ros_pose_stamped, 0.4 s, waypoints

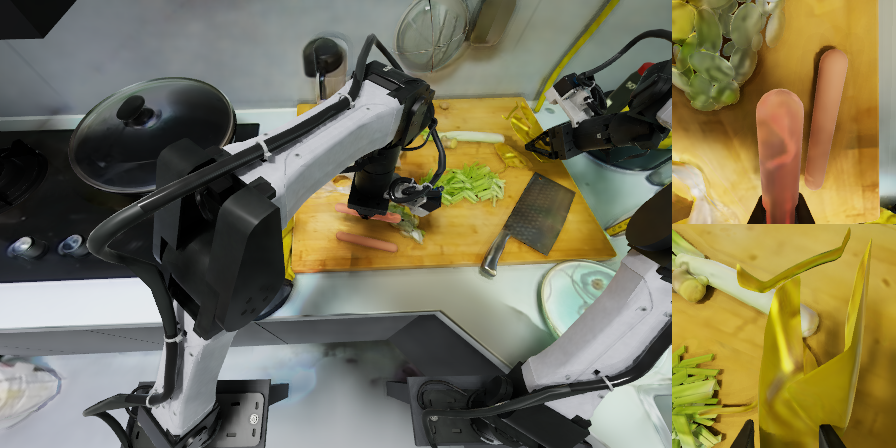R 497 -436 106, 58 27 -77, 42 -91 -1, 33. L 334 -51 99, 0 1 -100, -97 24 1, 13. Camera 58 10 546, 48 -1 -87, -2 -100 0
right_pose: {position: {x: 0.4969, y: -0.4364, z: 0.1062}, orientation: {x: -0.919, y: -0.201, z: -0.330, w: 0.076}}
right_gripper: {position: 0.0326}
left_pose: {position: {x: 0.3336, y: -0.0509, z: 0.0993}, orientation: {x: -0.618, y: 0.786, z: 0.006, w: 0.003}}
left_gripper: {position: 0.0133}

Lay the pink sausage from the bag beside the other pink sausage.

right_pose: {position: {x: 0.5281, y: -0.4839, z: 0.0876}, orientation: {x: -0.933, y: -0.144, z: -0.325, w: 0.059}}
right_gripper: {position: 0.0275}
left_pose: {position: {x: 0.3261, y: -0.0565, z: 0.0724}, orientation: {x: -0.602, y: 0.798, z: 0.006, w: -0.007}}
left_gripper: {position: 0.0084}
